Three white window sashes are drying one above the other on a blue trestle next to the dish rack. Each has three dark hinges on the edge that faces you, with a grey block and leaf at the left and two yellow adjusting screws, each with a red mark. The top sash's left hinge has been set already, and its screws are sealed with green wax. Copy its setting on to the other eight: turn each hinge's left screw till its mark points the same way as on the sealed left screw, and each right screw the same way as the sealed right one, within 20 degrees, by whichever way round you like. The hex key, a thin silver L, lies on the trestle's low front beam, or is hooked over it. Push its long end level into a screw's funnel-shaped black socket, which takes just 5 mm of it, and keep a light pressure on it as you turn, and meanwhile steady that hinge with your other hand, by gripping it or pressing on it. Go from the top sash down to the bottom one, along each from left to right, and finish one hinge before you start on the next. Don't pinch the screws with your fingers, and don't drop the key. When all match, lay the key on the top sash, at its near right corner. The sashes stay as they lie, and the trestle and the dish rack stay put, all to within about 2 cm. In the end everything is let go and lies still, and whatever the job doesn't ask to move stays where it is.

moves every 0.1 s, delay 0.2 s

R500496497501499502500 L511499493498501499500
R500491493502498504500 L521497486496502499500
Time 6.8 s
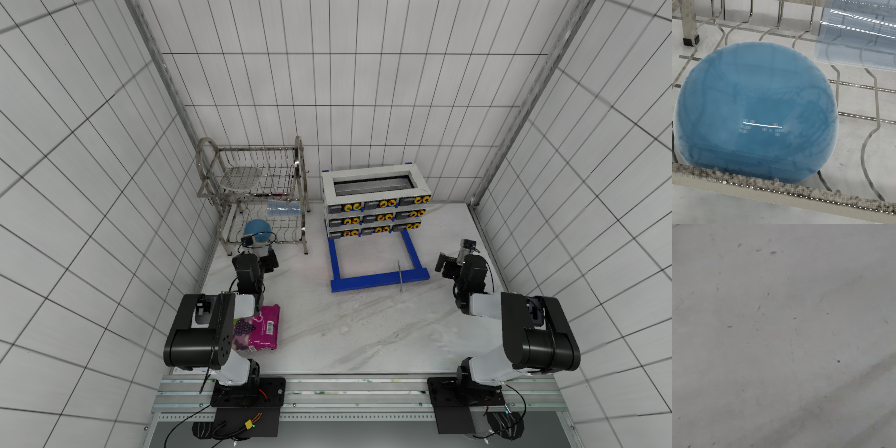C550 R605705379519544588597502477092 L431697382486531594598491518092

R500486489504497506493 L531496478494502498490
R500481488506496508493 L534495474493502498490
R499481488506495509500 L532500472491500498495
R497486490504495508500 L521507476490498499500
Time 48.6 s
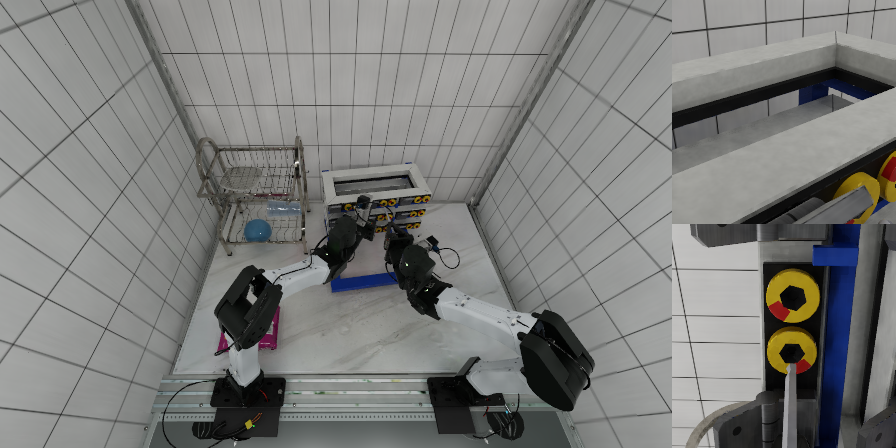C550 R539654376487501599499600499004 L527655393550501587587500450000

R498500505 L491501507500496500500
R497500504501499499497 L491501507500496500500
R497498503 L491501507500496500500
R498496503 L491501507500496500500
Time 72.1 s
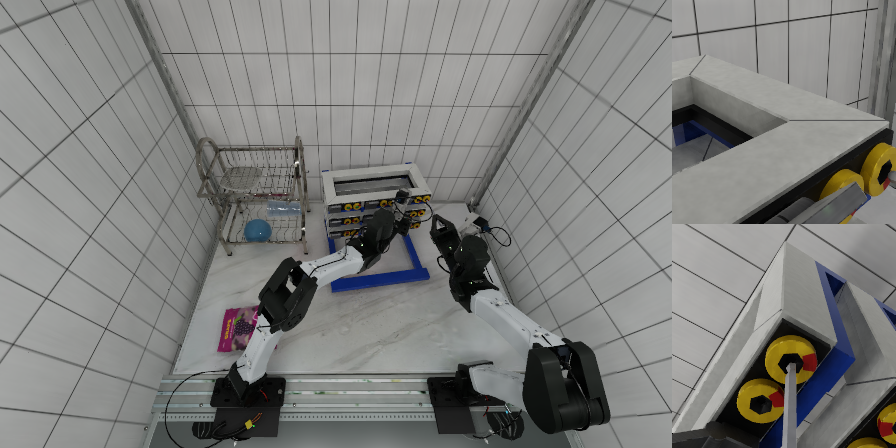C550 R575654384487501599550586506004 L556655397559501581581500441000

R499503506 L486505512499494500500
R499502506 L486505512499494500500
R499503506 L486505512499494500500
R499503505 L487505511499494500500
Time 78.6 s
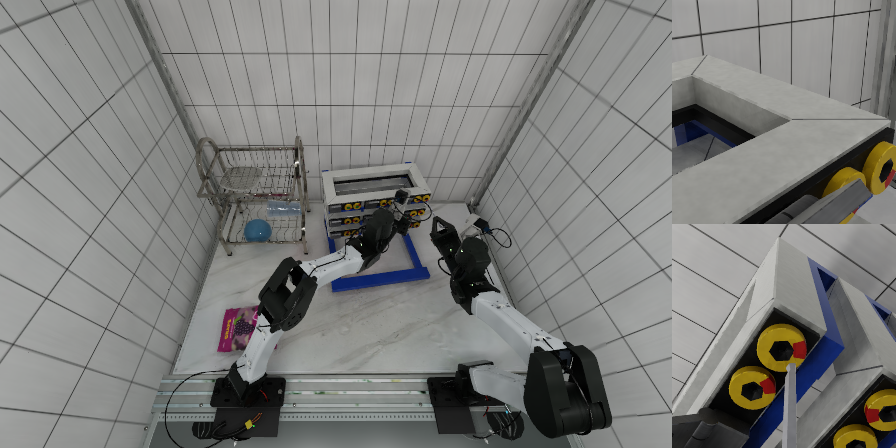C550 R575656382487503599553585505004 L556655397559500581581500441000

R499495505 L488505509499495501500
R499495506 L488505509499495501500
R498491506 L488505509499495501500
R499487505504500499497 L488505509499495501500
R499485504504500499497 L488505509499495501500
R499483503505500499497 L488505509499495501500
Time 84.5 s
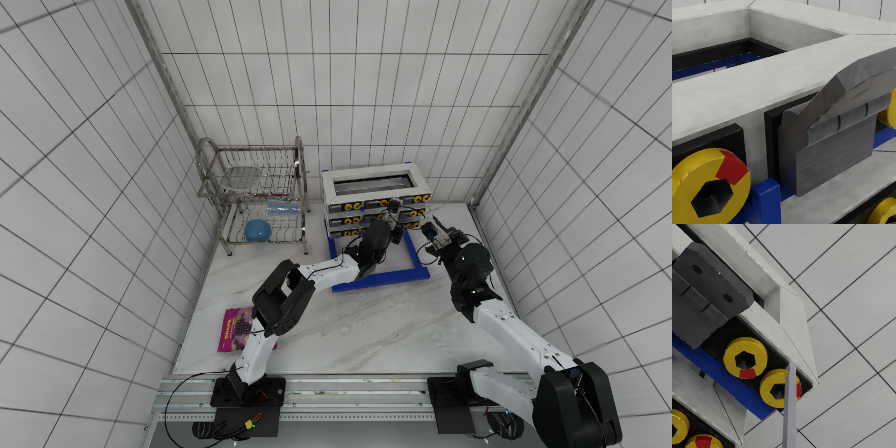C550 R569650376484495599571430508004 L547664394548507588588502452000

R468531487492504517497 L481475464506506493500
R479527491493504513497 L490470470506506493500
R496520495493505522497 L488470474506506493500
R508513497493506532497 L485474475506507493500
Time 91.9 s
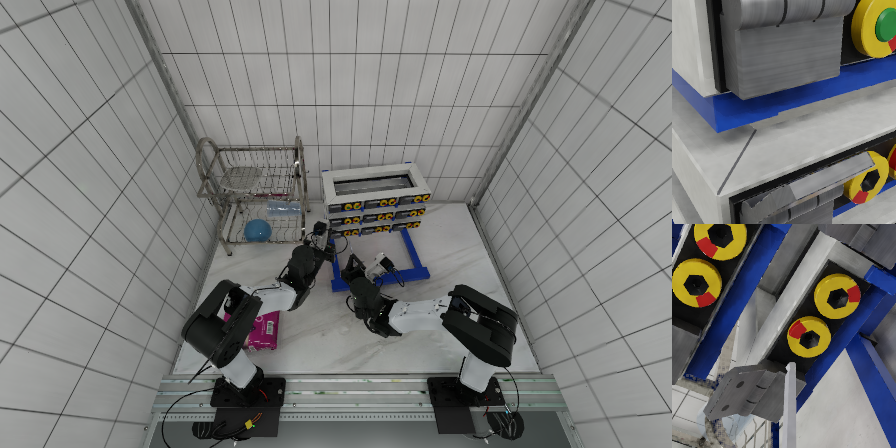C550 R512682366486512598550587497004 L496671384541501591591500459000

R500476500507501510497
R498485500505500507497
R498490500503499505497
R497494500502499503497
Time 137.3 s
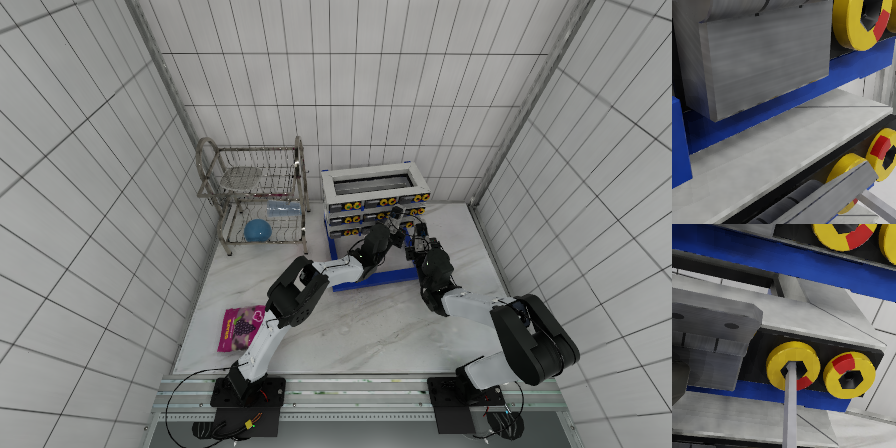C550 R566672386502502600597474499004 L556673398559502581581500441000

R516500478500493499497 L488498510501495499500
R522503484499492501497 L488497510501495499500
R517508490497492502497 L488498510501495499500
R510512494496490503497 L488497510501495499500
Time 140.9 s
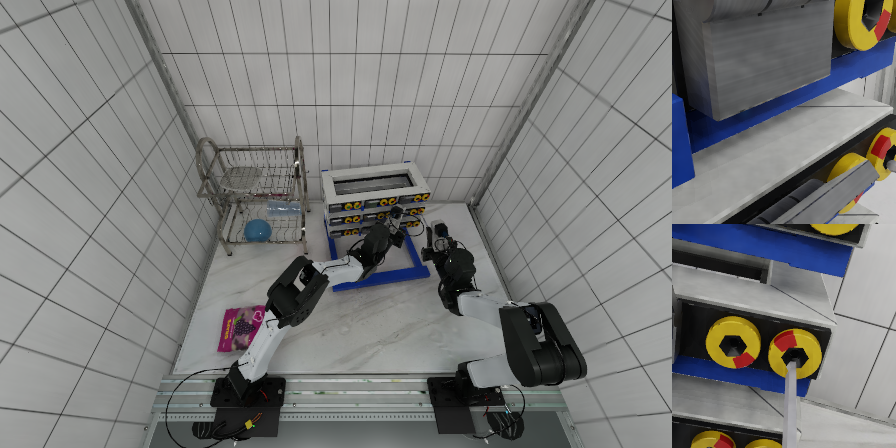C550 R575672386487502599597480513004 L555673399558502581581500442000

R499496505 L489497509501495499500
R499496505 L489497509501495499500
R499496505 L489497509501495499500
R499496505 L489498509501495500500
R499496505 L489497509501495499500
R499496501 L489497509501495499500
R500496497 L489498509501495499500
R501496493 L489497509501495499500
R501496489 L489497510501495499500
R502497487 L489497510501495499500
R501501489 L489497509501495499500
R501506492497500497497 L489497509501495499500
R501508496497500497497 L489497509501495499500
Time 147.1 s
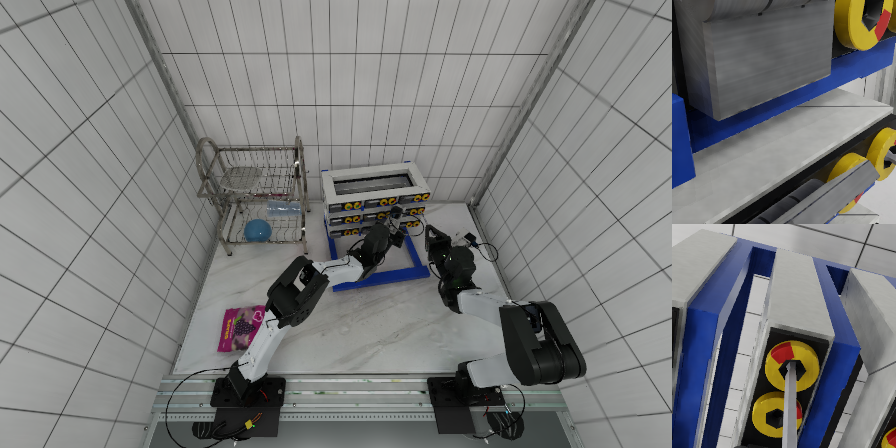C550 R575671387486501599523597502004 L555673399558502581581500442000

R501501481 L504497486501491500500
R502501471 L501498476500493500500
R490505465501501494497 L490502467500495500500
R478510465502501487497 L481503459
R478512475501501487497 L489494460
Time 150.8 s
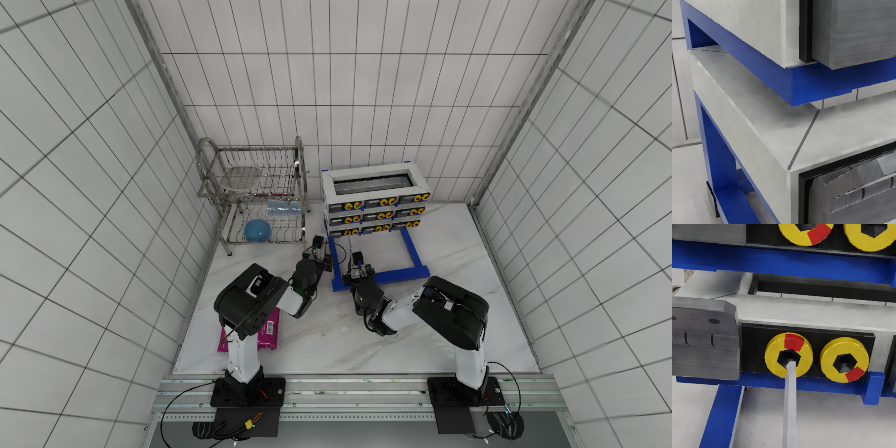C550 R513687372485501599599492515004 L491690386530504595595501470000

R500506504503499474497 L522493488502510499500
R499507503502499480497 L522493487502510499500
R499505502501499488497 L519493489502509499500
R499505501500499494497 L515493490502507499500
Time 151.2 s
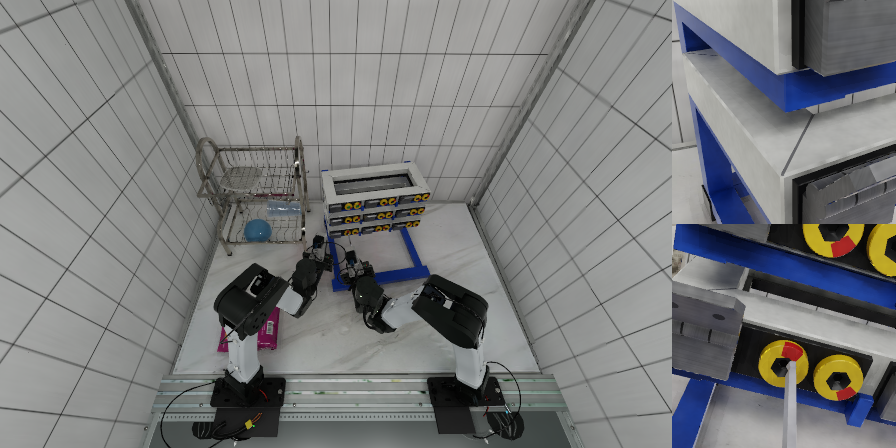C550 R513687374485500599595471514004 L492690386532503595595501468000

R499504501499499496497 L509494493501505499500
R500505500 L504495496
R500504500 L500496497
R500504499 L499499498
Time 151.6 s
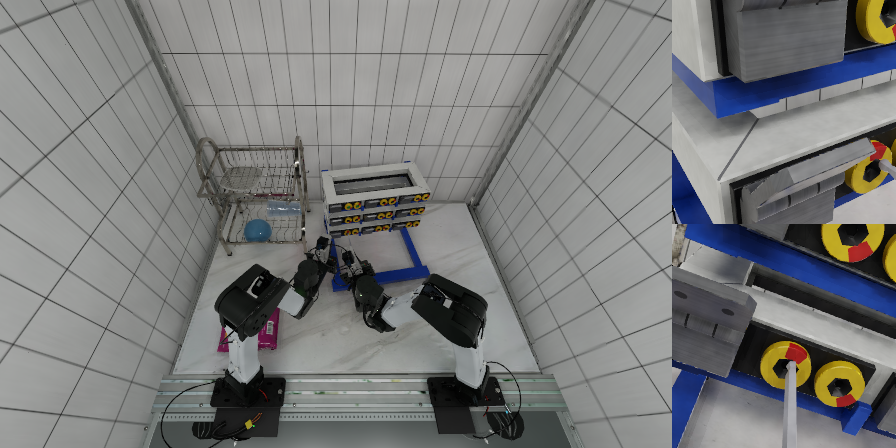C550 R513687375485500599592465514004 L496689384538502593593500462000

R500503499 L498502499
R501503499 L499502499
R501502499 L499502500
R501502499
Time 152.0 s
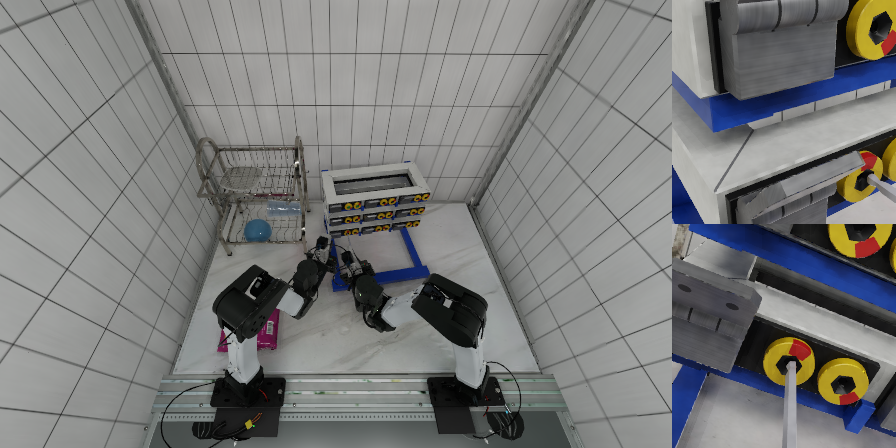C550 R513688375484501599592463515004 L496688384539501592592500461000

R501502499
R501502499
R501502499
R501502499
R501502499
R501502499
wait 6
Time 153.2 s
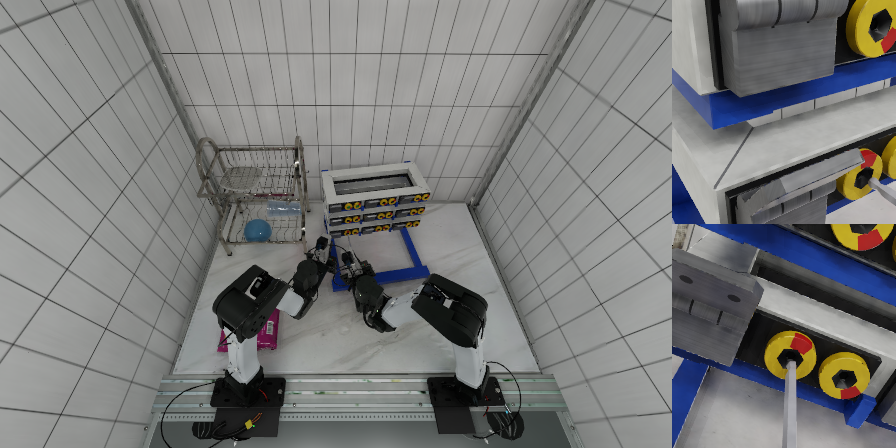C550 R513688375484502599592463515004 L496688384539502592592500461000

L502501507
L504501513
L504500513
L506501515
L505508515
L504511515
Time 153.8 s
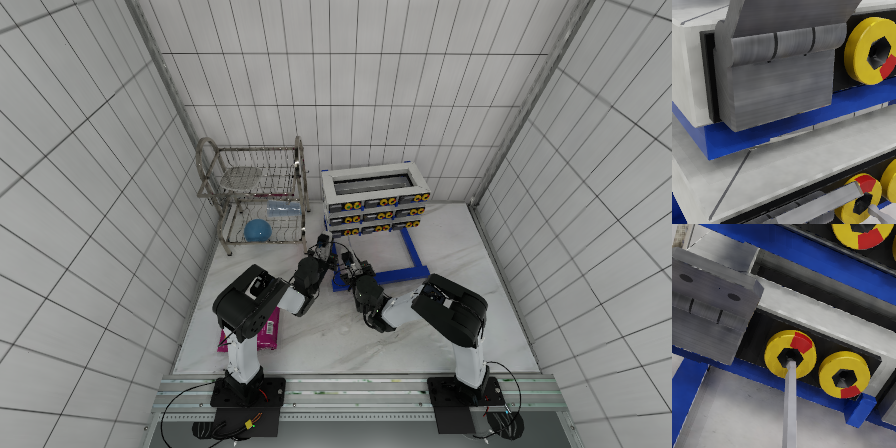C550 R513688375484502599592463515004 L498685385539500592592500461000

R499499503501499500497 L502510513
R499499506501498499497 L499509512
R498499509501496499497 L498507512
R498499509501497499497 L498506512
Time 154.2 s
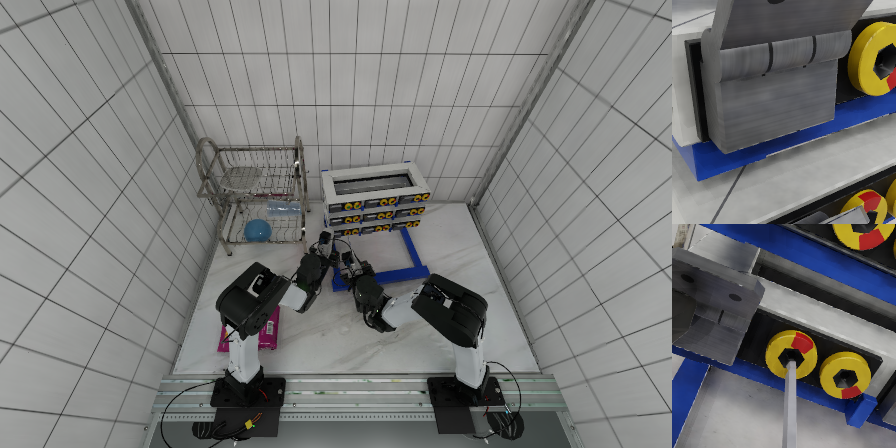C550 R513688375484502599592463515004 L499686388539500592592500461000

R497498508501497499497 L496505513
R496498507 L494504513
R497498506 L494504512
R497499506 L494504512
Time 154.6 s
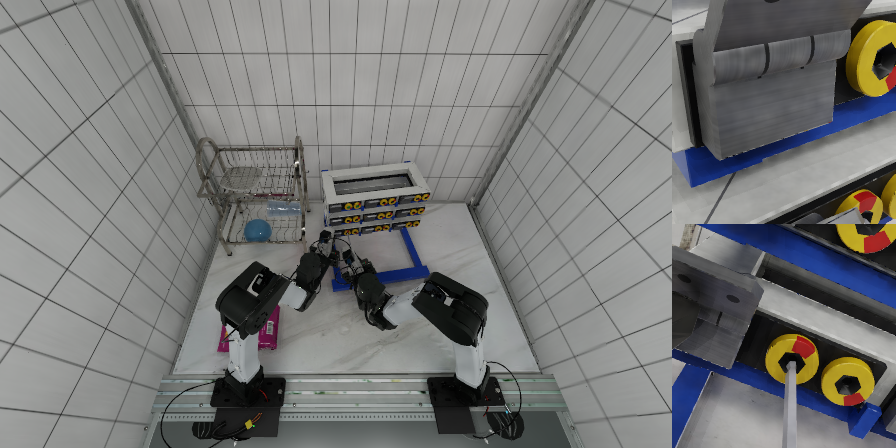C550 R513689376481502598591462518004 L499686388541501591591500459000

R497499506 L494504512500497500500
R497499506 L494504512500496500500
R497499506 L494504512500496500500
R497499505 L493504512500496500500
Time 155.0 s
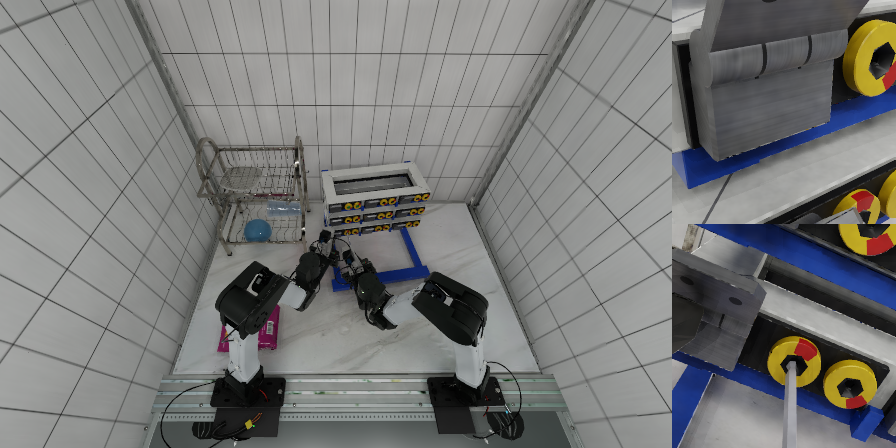C550 R513689377480502598591462519004 L499686388542501591591500458000

R497499504 L492503512500495500500
R497499503 L491503511500495500500
R497499503 L491503511500495500500
R497499503496500522497 L493504510500495500500
R496499503491500544497 L495505508500495500500
R496499503487500563497 L494505509500495500500
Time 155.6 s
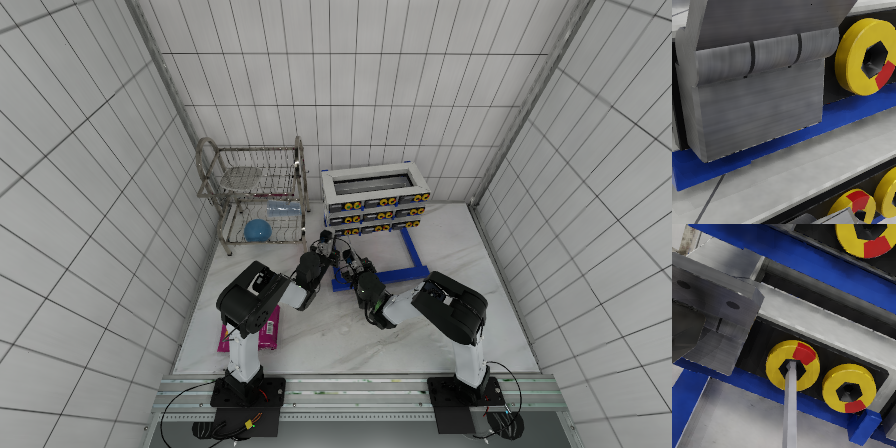C550 R513688377481501598591464518004 L500686389543501590590500457000

R496499503485500573497 L494505509500495500500
R496499503484500578497 L494505509500495500500
R496498503484500580497 L494504509499495501500
R496498503483500581497 L494504509499495501500
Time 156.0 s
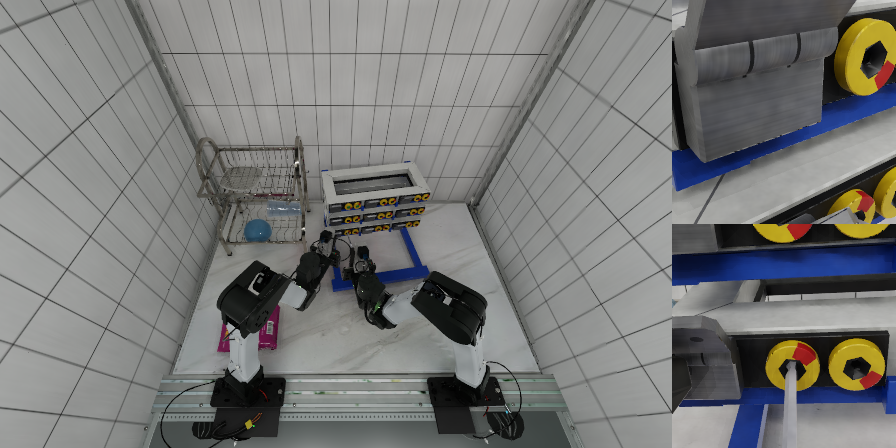C550 R513688377480501598597518519004 L500686389543501590590500457000

R496498503483500582497 L494504509499495501500
R497498503483500582497 L494505509499495501500
R497498503483500582497 L494505509499495501500
R497498503485500571497 L494505509499495501500
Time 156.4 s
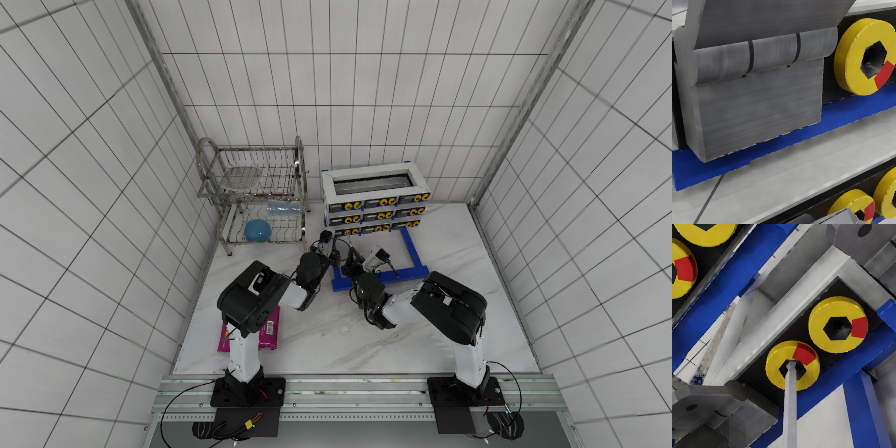C550 R512688377480501598555583510004 L500686389543501590590500457000

R497498503488500559497 L494505509499495501500
R498498498492500539497 L494504509499495501500
R499499492495500523497 L494505509499495501500
R502499485497501512497 L494505509499495501500
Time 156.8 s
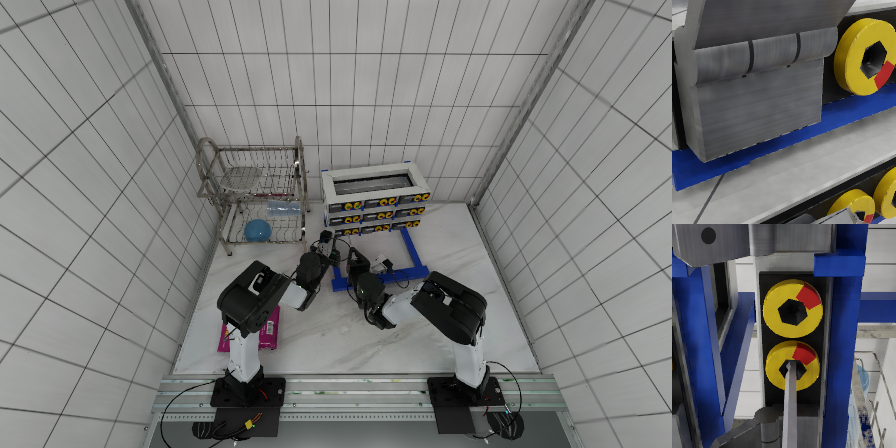C550 R512688377480501598493600498004 L500686389543501590590500457000

R507499480498502506497 L494505509499495501500
R513499479499503504497 L494504509499495501500
R518495482499505504497 L494505509499495501500
R521488492501506506497 L494504509499495501500
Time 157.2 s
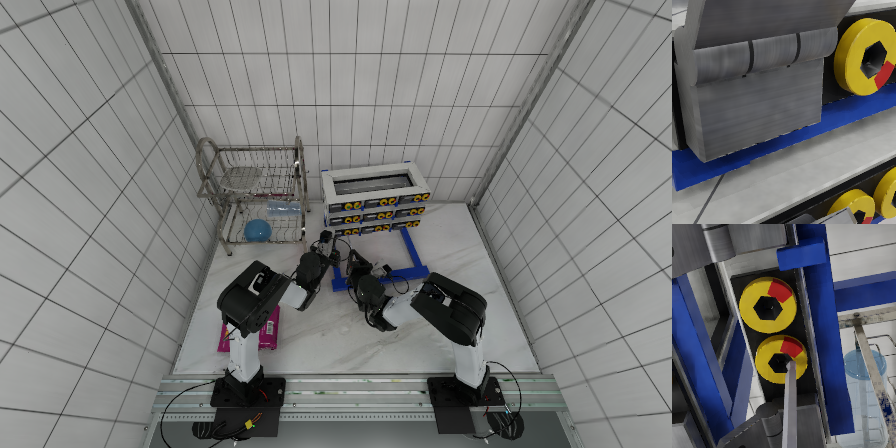C550 R512689376480501598480598494004 L500686389543501590590500457000

R519484497502507508497 L494505509499495501500
R515485500502505508497 L494505509499495501500
R511487501502504508497 L494505509499495501500
R509487503502503508497 L494504509499495501500
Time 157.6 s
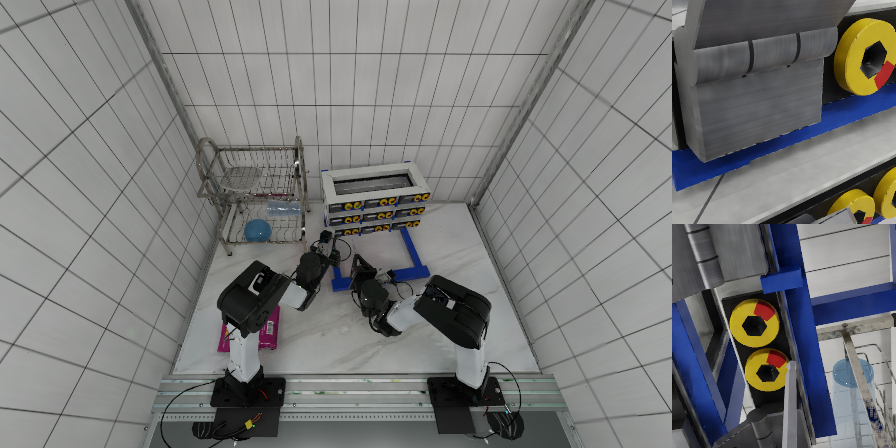C550 R516691372482504598478597492004 L500686389543501590590500457000

R507487504502502507497 L494505509499495501500
R505488505502501507497 L494505509499495501500
R503488506502500507497 L494505509499495501500
R502487506501500508497 L494505509499495501500
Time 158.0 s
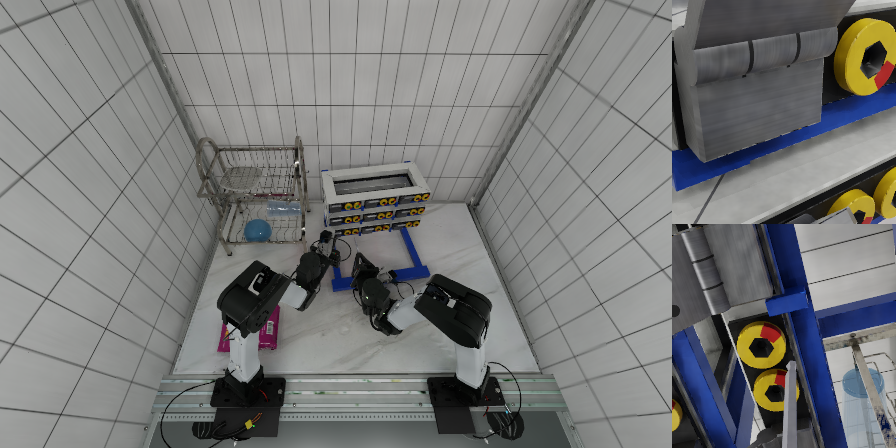C550 R518691374484503599474596493004 L500686389543501590590500457000

R499487505501499508497 L494505509499495501500
R498488504502499506497 L494505509499495501500
R498489503502499504497 L494505509499495501500
R499490502501500503497 L494505509499495501500
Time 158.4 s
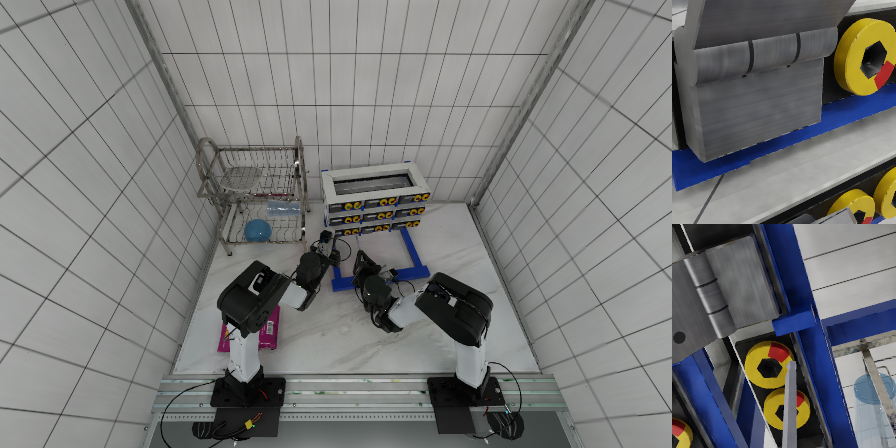C550 R519690376485503599469595492004 L500686389543501590590500457000

R499491502501500503497 L494505509499495501500
R499491501 L494505509499495501500
R500492501 L494504509499495501500
R500493501 L494505509499495501500
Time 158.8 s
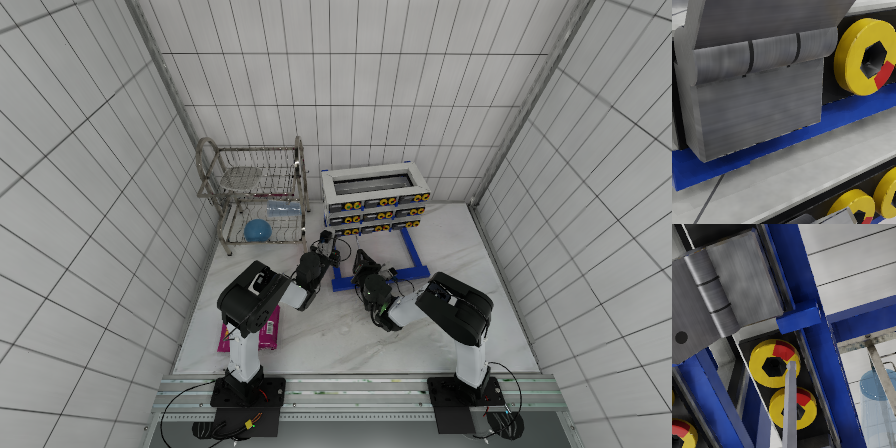C550 R519689376484502599467594492004 L500686389543501590590500457000

R500492501 L494505509499495501500
R500493500 L494504509499495501500
R500493500 L494505509499495501500
R500494499 L494505509499495501500
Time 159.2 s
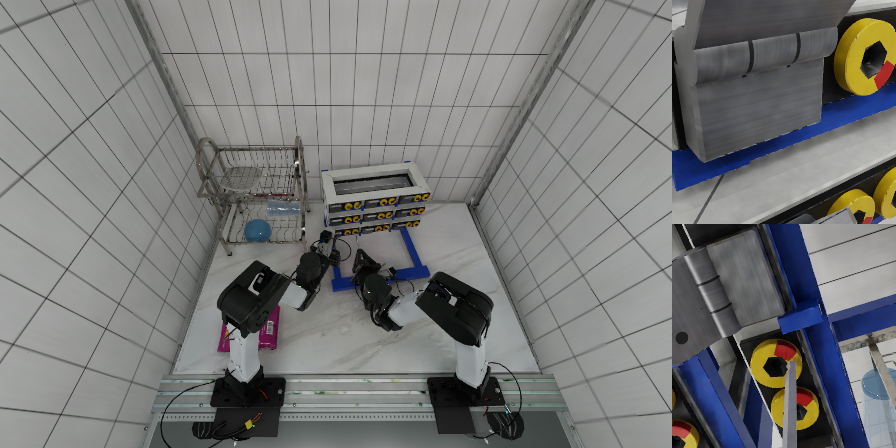C550 R519689377484502599467594492004 L500686389543501590590500457000

R500494500 L494505509499495501500
R500495500 L494504509499495501500
R500497500 L494504509499495501500
L494505509499495501500
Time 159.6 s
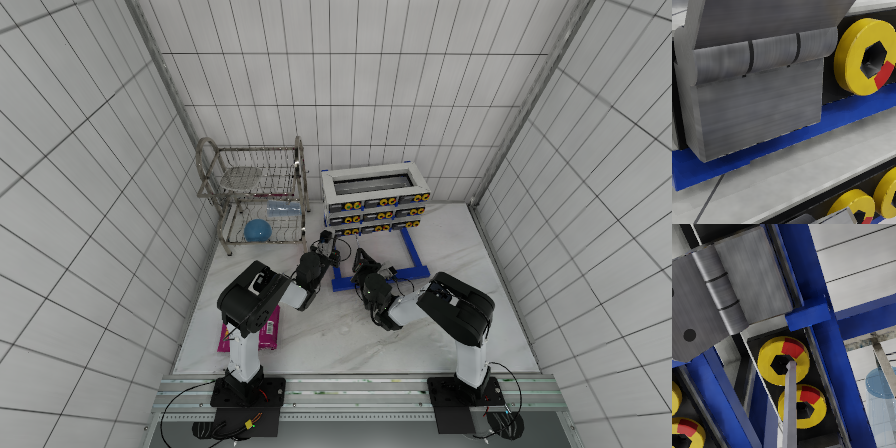C550 R519688377484502599466594493004 L500686389543501590590500457000

L494505509499495501500
L494505509499495501500
L494505509499495501500
R500500502501499498497 L495505507499495501500
R499500505501497496497 L497506506499495501500
R500500505501497496497 L497506506499495501500
R499500506501498497497 L496506507499495501500
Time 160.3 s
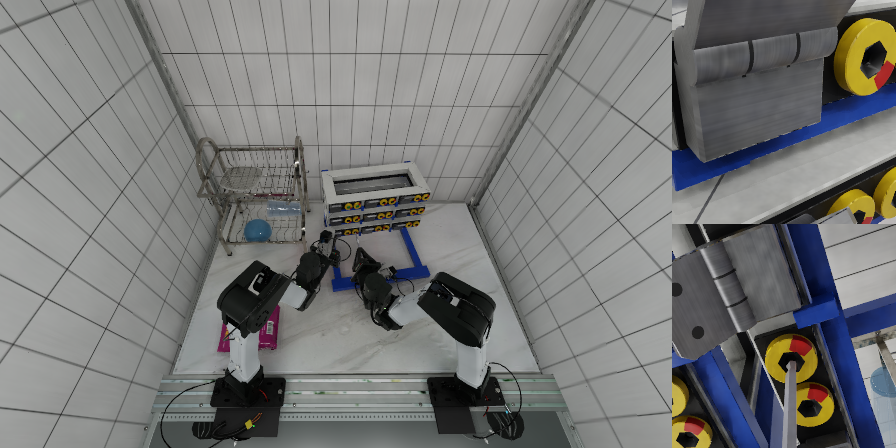C550 R519688377484501599466594493004 L500686389543501590590500457000

R498500505501498497497 L496506507499495501500
R499500505 L497506506499496501500
R499500504 L496506506499496501500
R499500503 L496506506499496501500
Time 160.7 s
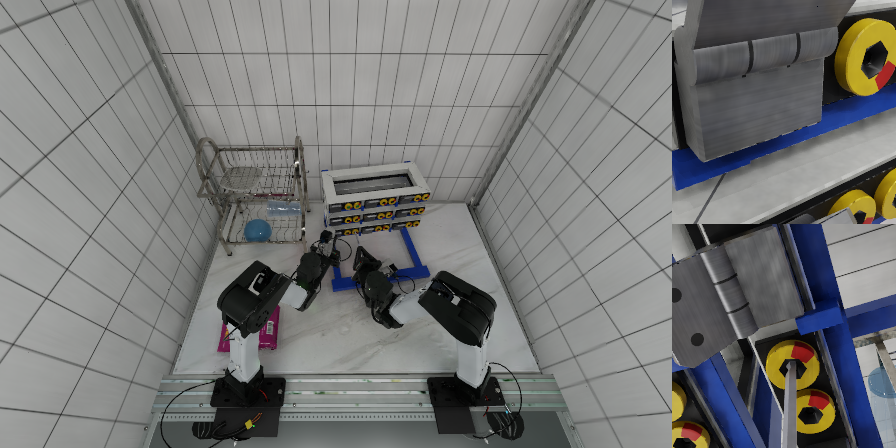C550 R519687378482501598468594493004 L500686389542501591591500458000

R499500503 L496505506499496501500
R499500503 L496505506499496501500
R498500503 L496505506499496501500
R499500503 L496505506499496501500
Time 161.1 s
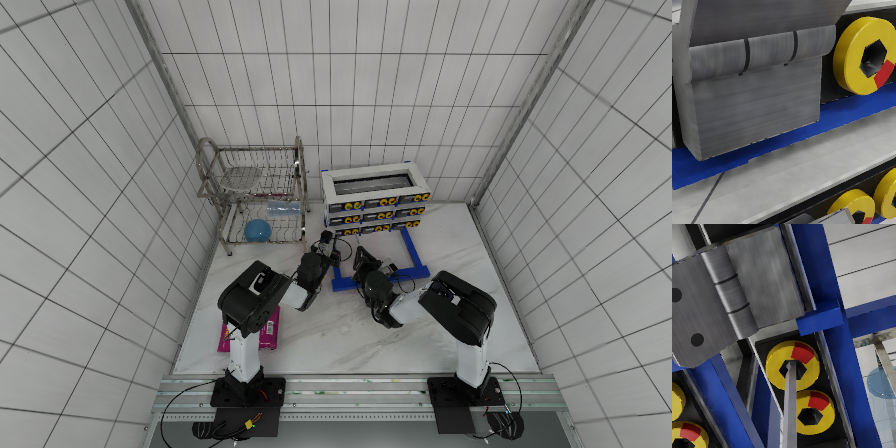C550 R519687378482501598469595493004 L500686389542501591591500458000

R499500503 L496505506500496501500
R499500503504499480497 L496505506499497501500
R498501503508499459497 L495505506499497501500
R499501503511499442497 L495505506499497501500
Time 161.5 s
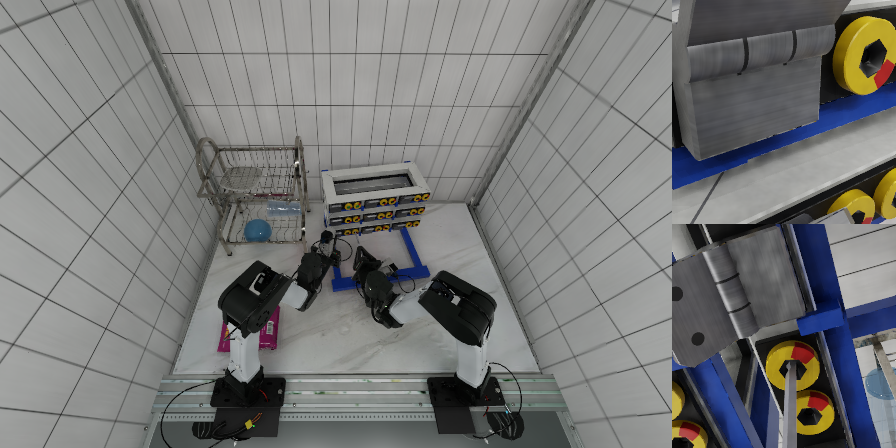C550 R519687378482501598471595493004 L500687389542501591591500458000

R499501503513499433497 L495505506499497501500
R499501503514499429497 L495505506499497501500
R499501503514499427497 L495504506500497501500
R499501503515499426497 L495504506500497500500
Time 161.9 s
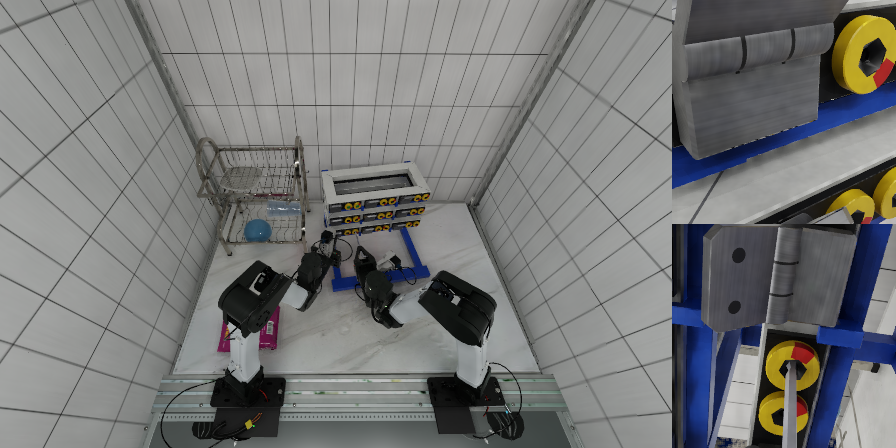C550 R519688378482502598522598502004 L501687389542501591591500458000

R499501503515499425497 L495504506499497501500
R500501503513499435497 L495504506499497501500
R500501503511499446497 L495504506499497501500
R499500503508499465497 L495505506499497501500
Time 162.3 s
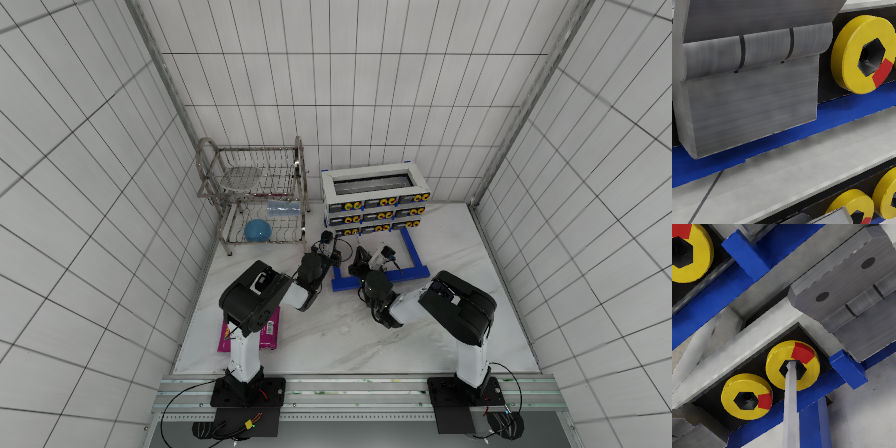C550 R519688378482502598575566512004 L501687389542500591591500458000

R499500503505499480497 L495504506499497501500
R499500503503499490497 L495505506499497501500
R499500503502499496497 L495504506499497501500
R499500503 L495504506499497501500
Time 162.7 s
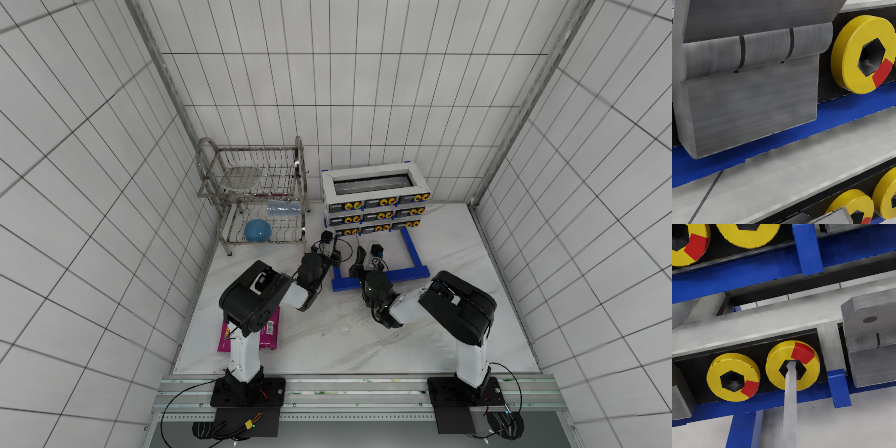C550 R519688378483502598595525516004 L501687389542500591591500458000

R499500503 L495504506499497501500
R499500503 L495504506499497501500
R499500503 L495504506499497501500
R500500498 L496505504499497501500
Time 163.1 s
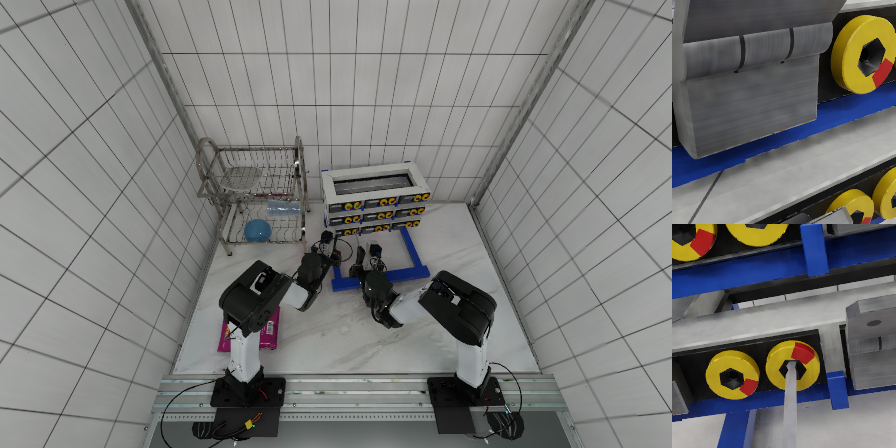C550 R519688378483502598596522516004 L501687389542500591591500458000

R500500492 L497505502499497501500
R505500485 L500505492499497501500
R508501477 L503505483499497501500
R519500476500502507497 L515505479
R525498478499503514497 L526503476500501501500
R533496486499505520497 L538498482501504500500
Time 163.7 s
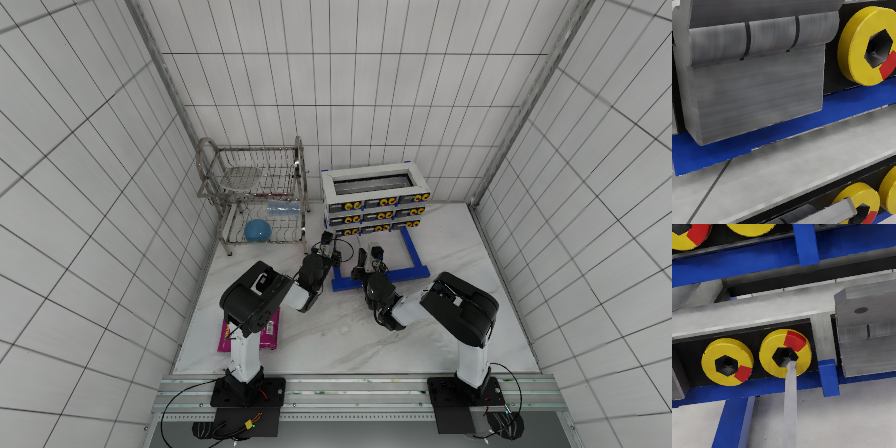C550 R521689376482503598596521517004 L501688388539502592592500461000

R539497492499507523497 L542497489501505500500
R530498496499506519497 L530499496501503500500
R529499500499506519497 L528504499499503501500
R525498501499505519497 L527507499499503502500
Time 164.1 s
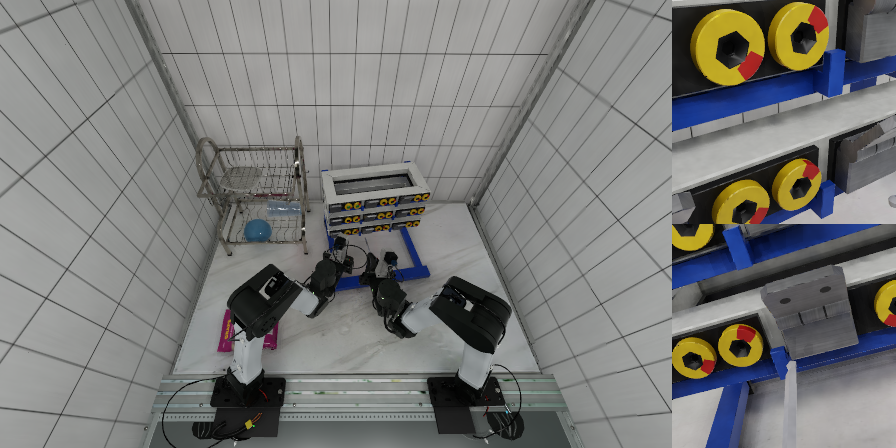C550 R529688372485503599593534514004 L512687383541500591591499459000

R523499501499504517497 L526506500499504501500
R520500502499503518497 L525505498499505501500
R515501503499502520497 L521506499499504502500
R510502503498501522497 L517505502499504502500
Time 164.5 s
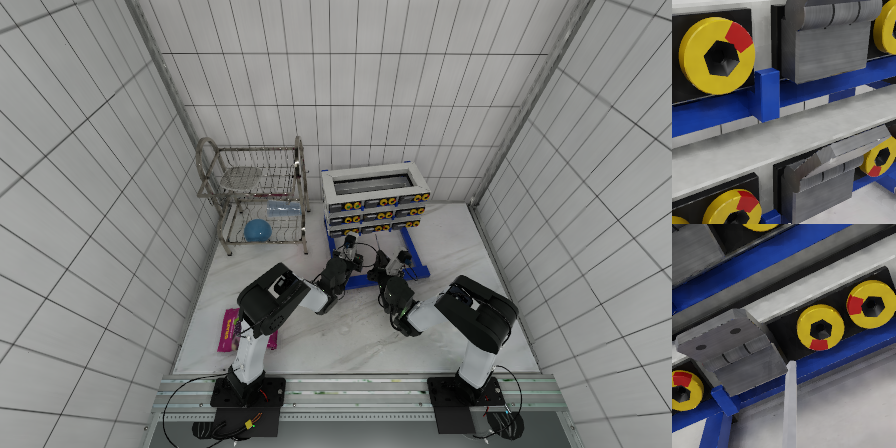C550 R536688374491502600588547507004 L519687385542500591591499458000

R506503503498500523497 L514506503499504502500
R502503503498498524497 L510506503499504501500
R501503504498497524497 L509506502499504501500
R500502505498497524497 L508506501499504501500
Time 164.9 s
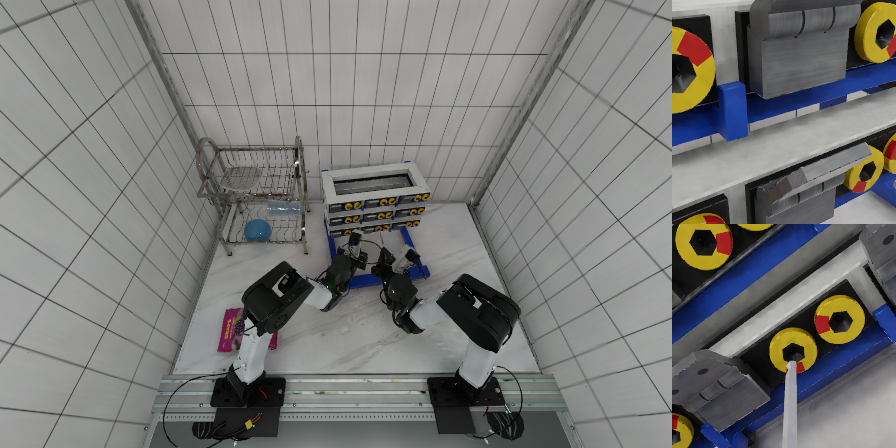C550 R539687376492501600578563505004 L522687387542500591591499458000

R499502505497497524497 L507505501499504501500
R498503505497496525497 L506505501500504501500
R498505504496496524497 L506505500500504501500
R499506503497497517497 L506505498500504501500
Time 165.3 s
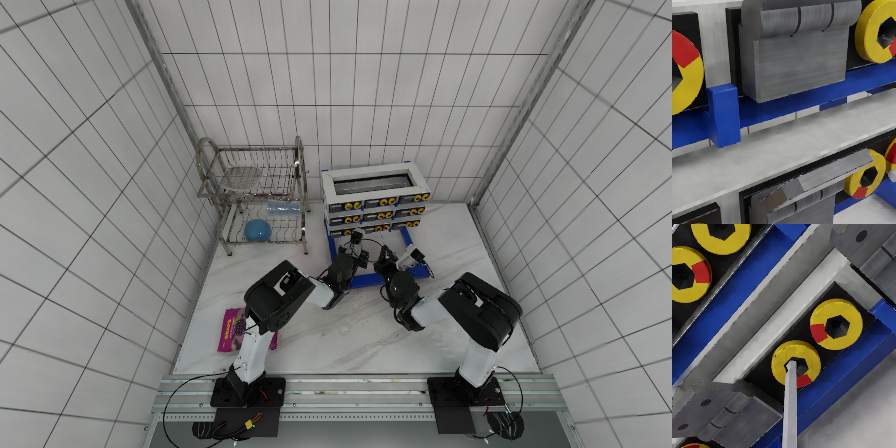C550 R540687378490501599562578506004 L523687388542501591591500458000

R498507502497497511497 L506504497500504501500
R498507501498498506497 L506502496500504501500
R498508501498499504497 L507502496500504501500
R499508500498499502497 L506502497500504501500
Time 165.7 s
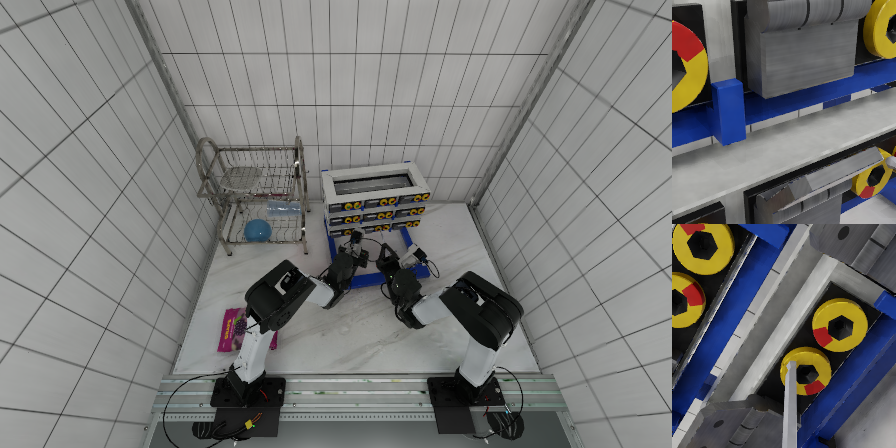C550 R540686380487500599549587507004 L523688389542501591591500458000

R499508500 L505502497500503500500
R500509499 L503502498
R500509499 L502501499
R500509499
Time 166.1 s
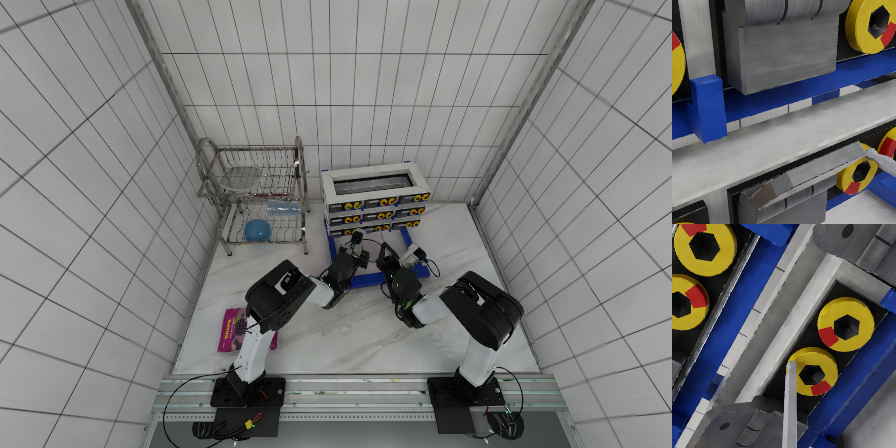C550 R540686380486500599547588507004 L524688389544501590590500456000

R500507499
R500504499
R500502499
R500502499
